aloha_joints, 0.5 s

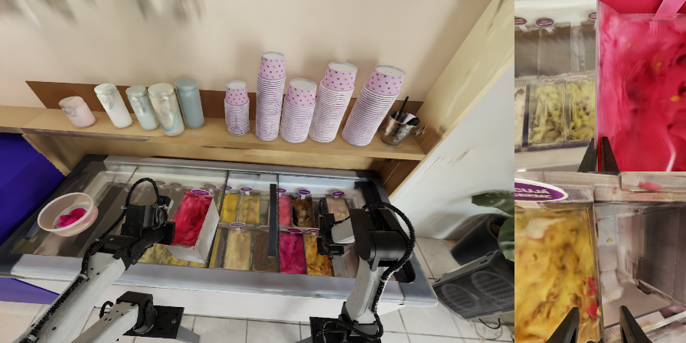R joints 3 115 40 -3 19 3, 306 -346 -53, 22 -31 -92, -7 -95 30, 36. L joints -4 50 34 -34 2 2, 257 290 163, 64 -7 -77, -10 -100 1, 4. Camera -75 -18 836, 68 2 -73, 6 -100 3
[-0.061, 0.873, 0.599, -0.598, 0.030, 0.027, 0.04, 0.056, 2.003, 0.702, -0.055, 0.328, 0.058, 0.38]

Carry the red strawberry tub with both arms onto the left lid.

[-0.047, 0.869, 0.600, -0.619, -0.009, -0.014, 0.38, 0.079, 2.150, 0.716, 0.074, 0.333, 0.085, 0.00]
